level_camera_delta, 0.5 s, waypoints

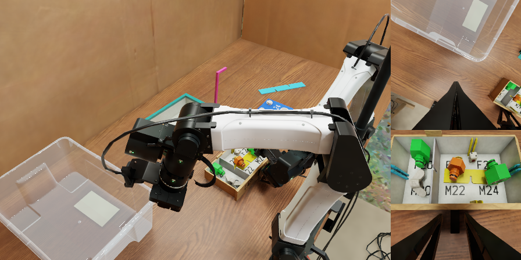R 213 751 636, -41 84 36, 65 -1 76, 39. L -72 576 408, -27 96 6, 18 -1 98, 0. Camera 779, 0 66 75, 100 0 0

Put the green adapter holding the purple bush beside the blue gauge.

R496430500490500489513 L500500500500500500500
